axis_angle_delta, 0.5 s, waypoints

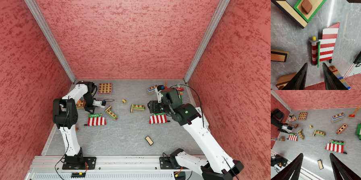R 258 -155 293, 61 37 -70, 27 -93 -25, 68. L 340 280 67, -23 -3 -97, -97 -8 23, 39. Camera -122 -36 893, 63 -1 -77, -1 -100 1

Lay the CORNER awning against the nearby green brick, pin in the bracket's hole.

right position: 0.0 0.0 0.0; gripper: 6.9
left position: -0.7 -0.7 -0.7; rotation: -0.19 0.98 -0.11 4.9; gripper: 3.8
